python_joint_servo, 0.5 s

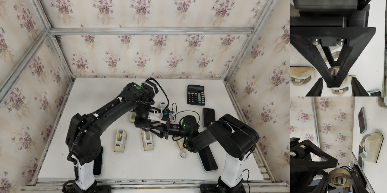R joints 33 108 30 77 -47 90, 265 19 151, 16 99 -1, -2 -1 -100, 37. L joints -40 107 99 -75 12 59, 265 36 166, -6 -23 -97, -99 17 2, 47. Camera -135 59 870, 64 -2 -77, -1 -100 1
right.servo_j([0.571, 1.891, 0.524, 1.336, -0.828, 1.575])
right.gripper.move(0.037)
left.servo_j([-0.696, 1.869, 1.722, -1.316, 0.218, 1.035])
left.gripper.move(0.047)

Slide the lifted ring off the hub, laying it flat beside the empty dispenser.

right.servo_j([0.574, 1.891, 0.525, 1.339, -0.825, 1.572])
right.gripper.move(0.026)
left.servo_j([-0.648, 1.947, 1.807, -1.424, 0.266, 1.091])
left.gripper.move(0.044)
